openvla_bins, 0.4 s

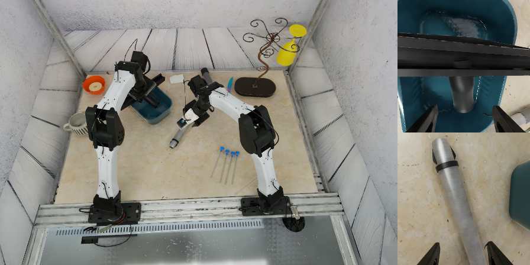R -41 -54 1041, -43 44 79, -67 -74 5, 54. L -246 -179 1064, 3 20 98, 62 -78 14, 61. Camera 968, 1 -48 -88

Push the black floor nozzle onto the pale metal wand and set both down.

116 130 128 127 125 106 144 128 128 128 128 128 127 160
